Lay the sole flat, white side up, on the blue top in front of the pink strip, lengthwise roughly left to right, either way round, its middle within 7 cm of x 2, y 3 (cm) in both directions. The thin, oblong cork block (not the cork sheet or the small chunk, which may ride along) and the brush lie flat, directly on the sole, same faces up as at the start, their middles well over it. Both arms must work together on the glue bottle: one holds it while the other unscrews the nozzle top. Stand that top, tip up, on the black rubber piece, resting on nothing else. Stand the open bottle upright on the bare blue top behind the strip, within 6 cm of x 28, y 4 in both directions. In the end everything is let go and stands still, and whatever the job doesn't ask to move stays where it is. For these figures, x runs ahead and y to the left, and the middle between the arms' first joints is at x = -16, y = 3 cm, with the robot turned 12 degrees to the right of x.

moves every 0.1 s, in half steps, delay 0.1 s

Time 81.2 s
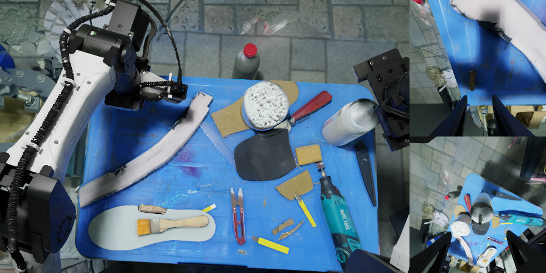C579 R570655294504599514539512409094 L461692311501600505484505401041

L480514508488512504500
L480516504486510504500
L482516506486510504500
L482516508488510504500
L482516500488508504500
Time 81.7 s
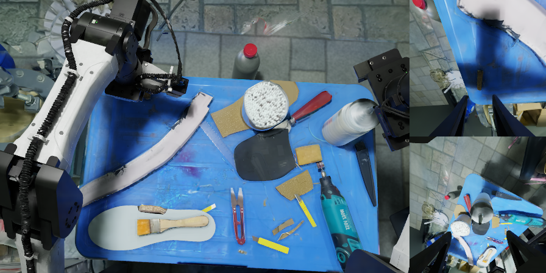C579 R570655294504599514539512409094 L462692315501600505477505403041

L480516492486506504500
L480516490488504504500
L480518490488502504500
L480518490488502504500
L480518490488502504500
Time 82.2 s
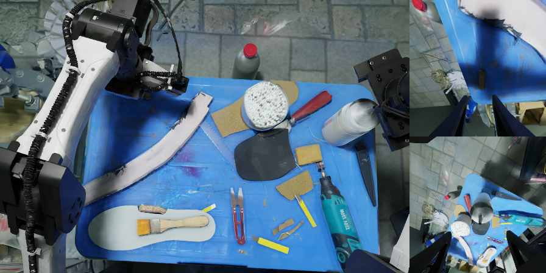C579 R570655294504599514539512409094 L462692316501600504475504403041

L482516492490500502500
L488508494494500502500
L496500496
hold
hold
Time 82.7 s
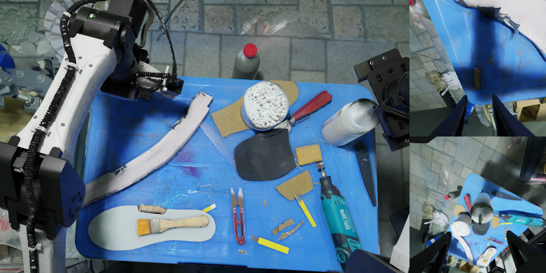C579 R570655294504599514539512409094 L459694315500600499475499403041

hold
L502510502
L500520504
L500534504
L500546506
L500544504
L500546506
L500542508
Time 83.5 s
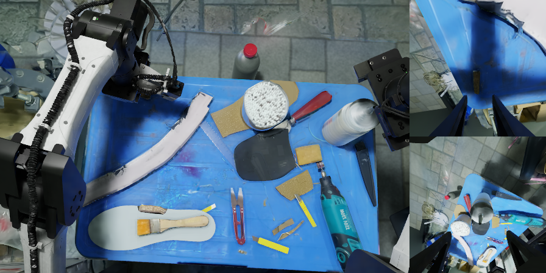C579 R570655294504599514539512409094 L459698315499600498475498403041

L500540508
L500540508
L500538506
L498536506
L498534504
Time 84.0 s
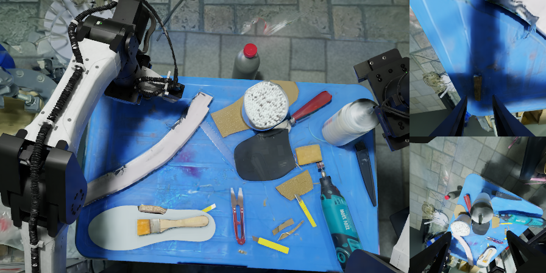C579 R570655294504599514539512409094 L459702315499600499474498403041

L498534504
L498530504
L498526504
L498522502
L498520502
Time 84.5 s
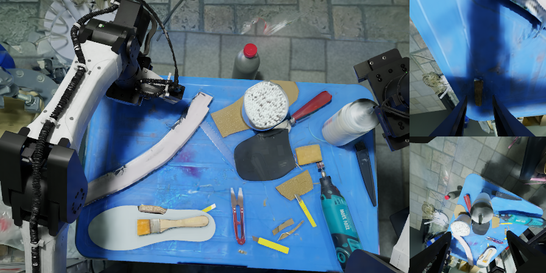C579 R570655294504599514539512409094 L459704315499600499474499403041

L498520500500500500495
L498514502500500500495
L498508502502500500492
L498504502500500500492
L498500500500500500492
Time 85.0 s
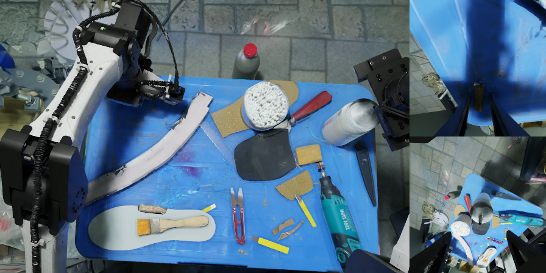C579 R570655294504599514539512409094 L459707316499600499474499403033

L498498500500500500492
L500498500500500500492
L500498500500500500492
L502498500500500500492
L500498500500500500492
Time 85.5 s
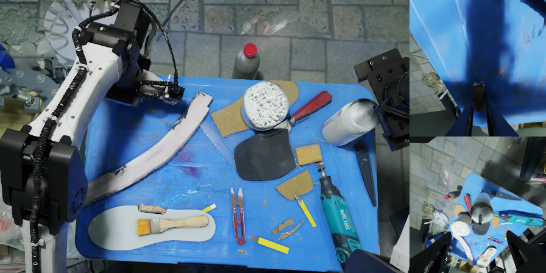C579 R570655294504599514539512409094 L459707316499600499474499403018

L500498500500500500493
L500498500500500500494
L500498500500500500494
L502498500500500500495
L500498500500500500506
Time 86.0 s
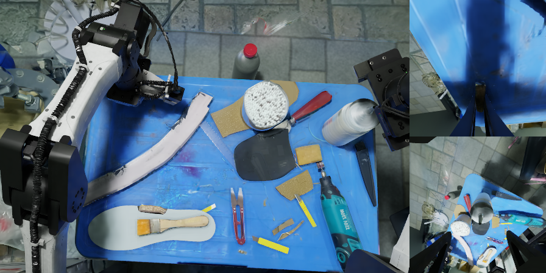C579 R570655294504599514539512409094 L459707316499600499474499403013

hold
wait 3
L500484500
L500470500
L500450498
L500432496
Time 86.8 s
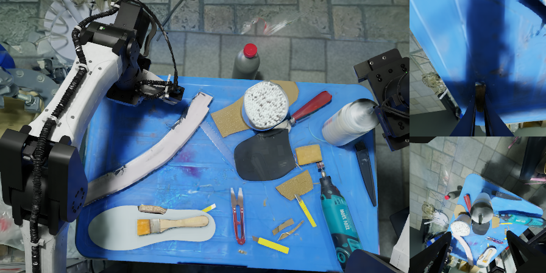C579 R570655294504599514539512409094 L459706316499600499474499403013

L497428474500492500500
L495428454500486500500
L492436426500474500500
L494442412502466500500
L498454424506466498500
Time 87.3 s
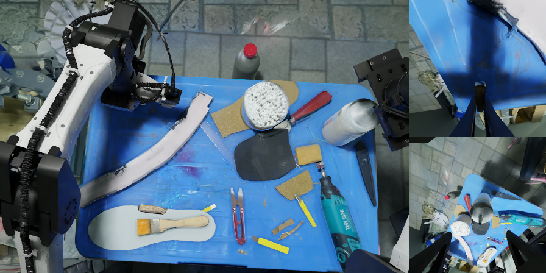C579 R570655294504599514539512409094 L457699308498600495480495402013

L503466436512464498500
L509474438514462498500
L511478432514460498500
L511476432516458496500
L509476432518458496500
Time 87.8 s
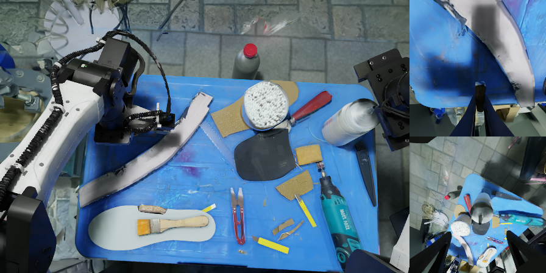C579 R570655294504599514539512409094 L454697290497600492501492400013

L509478434516458496500
L509480434516458496500
L509484432514456496500
L506486428514458496500
L508486428514456496500
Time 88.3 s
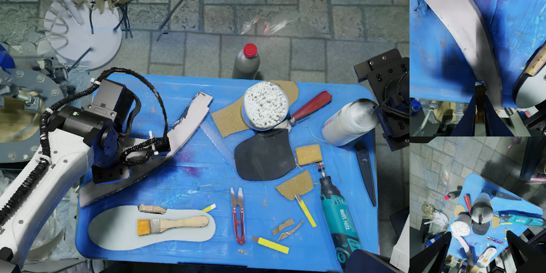C579 R570655294504599514539512409094 L453697272497600494523495403013

L508488428514456496500
L506490428512456496500
L504492430510458496500
L505492438510460496500
L507492448510464496500
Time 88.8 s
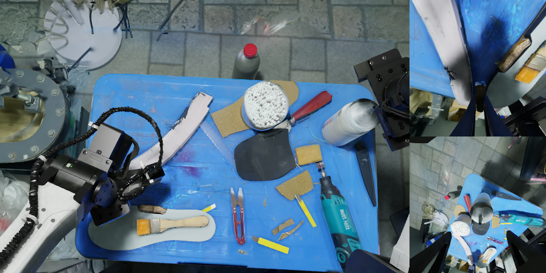C579 R570655294504599514539512409094 L452696255498600495544497410013

L507492456510470496500
L505494470508476496500
L503494474506480496500
L503496476506482498500
L505496474506484498500
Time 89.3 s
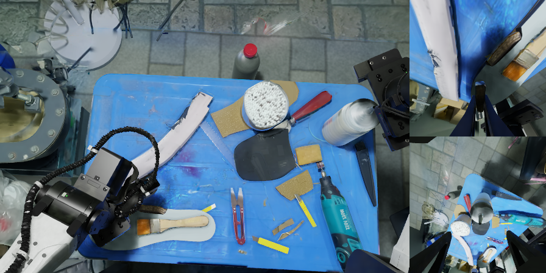C579 R570655294504599514539512409094 L451696248498600497556499417013

L503496474504486498500
L501494476504486498500
L499496476504488498500
L499496472504488498500
L499496476502490498500
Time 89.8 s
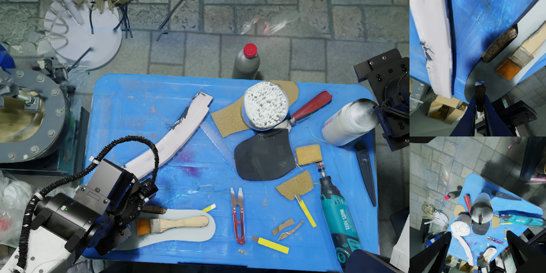C579 R570655294504599514539512409094 L452696244499600499561500421013

L500496482502492498500
L502496488502494498500
L502496488
L502496488
L502496488
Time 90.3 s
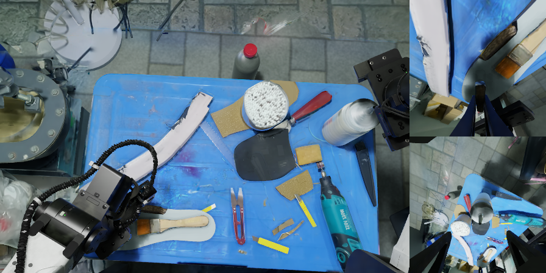C579 R570655294504599514539512409094 L452696243499600499563500423013

L500496492
L500498494
hold
hold
hold
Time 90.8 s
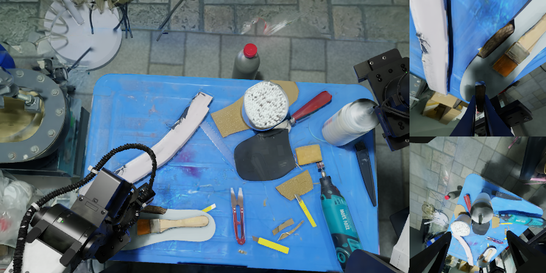C579 R570655294504599514539512409094 L452695242500600500565500424013

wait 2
R504512502496500502500
R508522502494500502500
R510538504490500502500 L502508500
R514554506486500504500 L502514500
R516566506480500504500 L502522502
R514568504480500506500 L504524508
R510556502484498504500 L508522514
R506542500488498504500 L510520516
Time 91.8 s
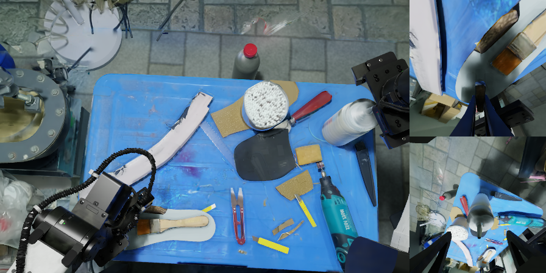C579 R571662295502600507538506408094 L450698240498600498564499424013

R504538500490498504500 L510520518
R504542498488498504500 L510520516
R504544498486498504500 L508518516
R502546498486498504500 L508518516
R502546496486498504500 L508518514
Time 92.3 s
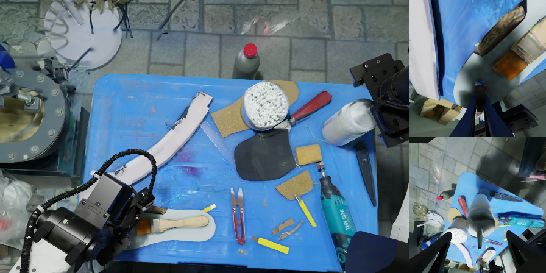C579 R572665295501600505538504408094 L451700240499600499564500424013

R502540496488498504500 L508518514
R502534496488498504500 L508514514
R502532496490498502500 L508510514
R502528496490498502493 L508510514502500498521
R502524496492498502493 L508510514502500498521
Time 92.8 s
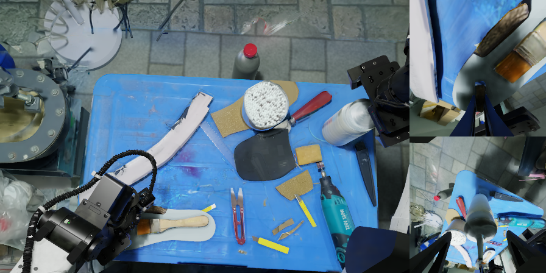C579 R572667295501600502538502408093 L451701240499600498564499424017

R502524496492498502486 L506510516504500500513
R502522496492498502486 L499510524508500504500
R502516496494500502486 L499510524508500504500
R502508496496500502486 L499510524508498504500
R502502496498500500486 L499510526508498504500
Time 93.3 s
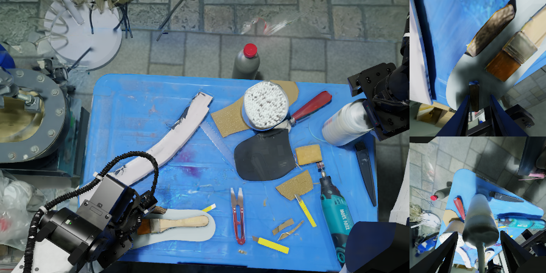C579 R572670296500600499539500408069 L452701238501600495564496423032

R500500496500500500486 L499510526508498504500
R498500496500500500486 L499510526508498504500
R498500496500500500486 L499510524508498504500
R498498498500500500493 L499510526508498504500
R498498498500500500493 L499510526508498504500
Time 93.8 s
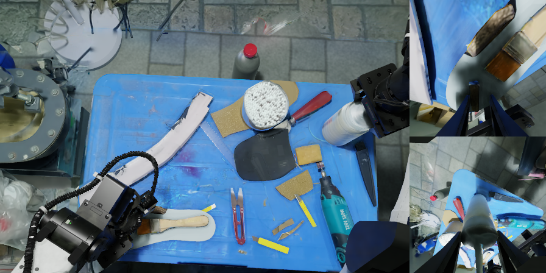C579 R572670295500600499539499408060 L452701238501600495564496423032

R498500498500500500493 L497510526508498504500
L499510526508498504500
L499510526508498504500
L499510524508498504500
L499510526508498504500
L499510526508498504500
L499510524508498504500
L499510526508498504500
R498488498502500500490 L499498526508498504500
R498478498506500498490 L497486526508498504500
R496462496512500498490 L499468526508498504500
R494446494516500496490 L501450528508496502500
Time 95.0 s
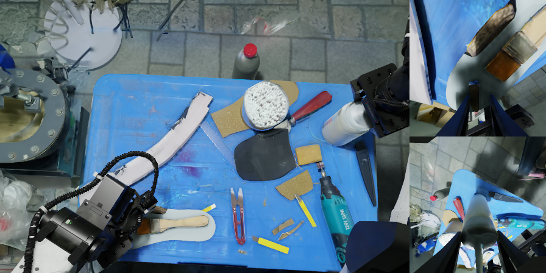C579 R572670295500600499539499408060 L452701238501600496564496423033

R484430486518500496490 L505442530504490502500
R476414479522500496490 L505442526498482500500
R461404465524500495490 L507454526490470500510
R449400455524500495490 L511466526482460498510
R431410455522500498490 L515476526476454495512
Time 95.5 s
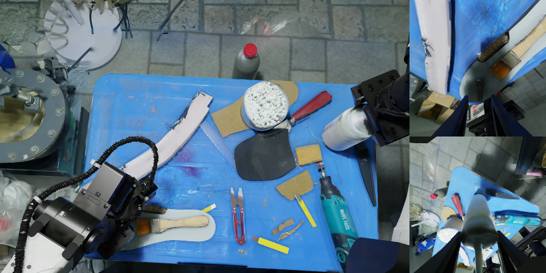C579 R570665290500600501539501408060 L454693244502600497569497428040

R423422456520502498490 L521478526474450493507
R443442469516504500490 L516480518480462492500
R441452469516508500490 L516480518480464492507
R437456465514508502490 L516480518480462492507
R441458467514508502490 L514482520482466494500
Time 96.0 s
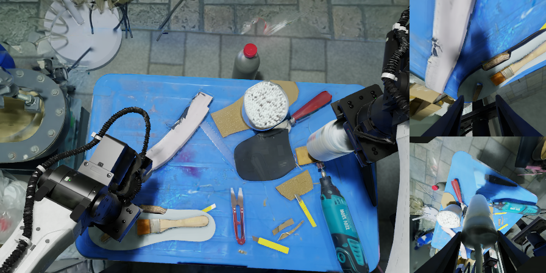C579 R559659282501600504541503409060 L457691248507599486584487448054

R433452471518506502490 L516480522482464492507
R429454468518508502490 L516480522478460492507
R437460471516508502490 L514480520480464492500
R429462478518508504490 L516480522480462492507
R426464480518510504490 L516478520478460492507
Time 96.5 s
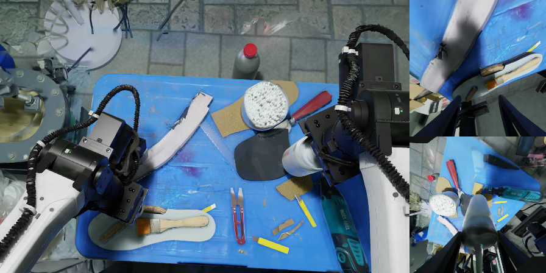C579 R546658275500600503542503409060 L460689253514597479592479468063

R436468483518508504490 L514480518480466494500
R430468490518508506490 L514480522478462492507
R426470494520510506490 L516478522476460493506
R436470497518510506490 L514480520478464492500
R428474502518510508490 L516480522476462493507
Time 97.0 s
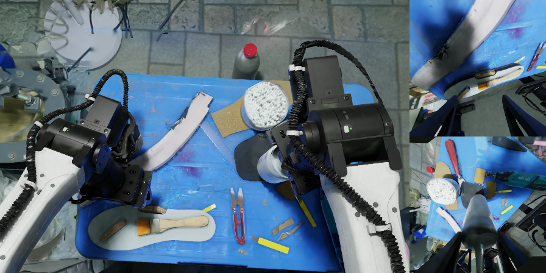C579 R532658272499600504543504410060 L463687257523594474596474490074

R426478506518512508490 L517478524474456493507
R442478507518510508490 L512480520478464492500
R434486509514508508490 L514478522476462493507
R432492517512510508490 L519476524472458493507
R418500522512510508490 L523476534470452491508
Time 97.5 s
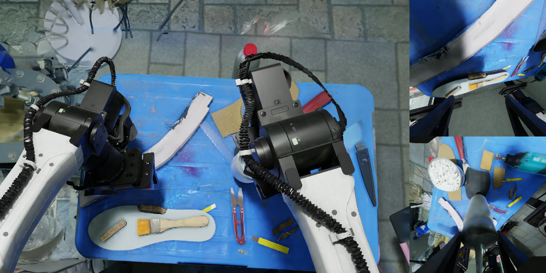C579 R520659271498600507542507410060 L466685261532590470595470513085

R409506526510508508490 L523476536468448491505
R409504532512508510490 L525474533466448491505
R413496536514510510490 L527474535464448489500
R423488536516510512490 L529474535464448489500
R429482534516510512490 L531474535464446489500
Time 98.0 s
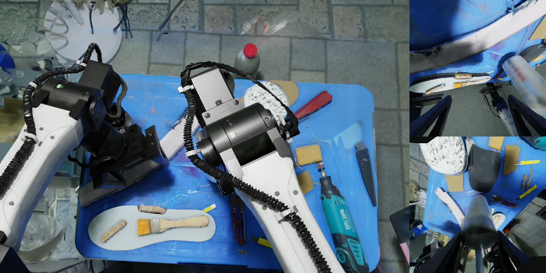C579 R506666272498600504542505410060 L470683269545583468585470543093

R453476525514510510490 L533474537462446489500
R466472523514508510490 L537472539462446489500
R478470516512506510490 L541472541460446489500
R480468516512506508490 L545470539460448487500
R482468516512504508490 L535476529470460489500
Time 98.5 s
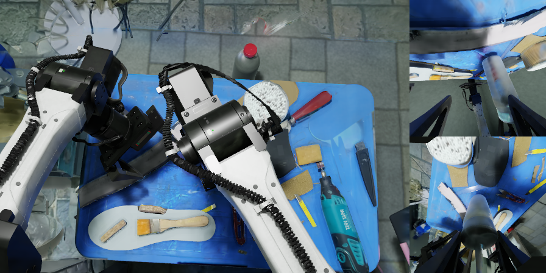C579 R501667274497600506541506409060 L477679275559575469566477571093

R482468516512504508490 L535478527474466489500
R484476510510504508490 L535480527478472490500
R488484504506502506490 L535480531482474490500
R494488502 L535482531484478490500
R496488502 L527486523490484490500
